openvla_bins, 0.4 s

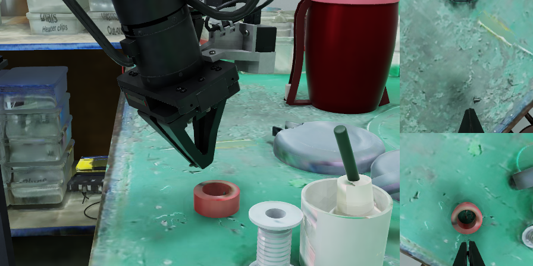R 0 19 492, 27 82 50, 61 25 -75, 5. L -18 -102 776, 25 96 9, -68 25 -69, 0. Camera 256, -1 -94 -35

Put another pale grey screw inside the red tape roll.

129 135 130 129 128 129 7 129 135 128 128 128 127 0
